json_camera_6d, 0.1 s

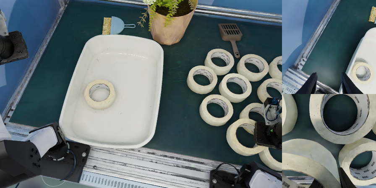R 390 146 684, 6 34 94, 98 15 -11, 22. L -360 -119 605, -17 -6 98, 95 -29 14, 42. Camera 746, 0 -47 -88
{"right": {"position": [0.390, 0.146, 0.684], "rotation": [0.180, -0.930, 0.322, 0.982, 0.151, -0.113], "gripper": 0.022}, "left": {"position": [-0.360, -0.119, 0.605], "rotation": [-0.280, -0.954, -0.104, 0.945, -0.293, 0.145], "gripper": 0.042}}

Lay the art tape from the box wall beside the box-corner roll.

{"right": {"position": [0.380, 0.164, 0.683], "rotation": [0.209, -0.896, 0.392, 0.978, 0.187, -0.094], "gripper": 0.000}, "left": {"position": [-0.355, -0.103, 0.607], "rotation": [-0.274, -0.961, -0.033, 0.950, -0.276, 0.144], "gripper": 0.042}}
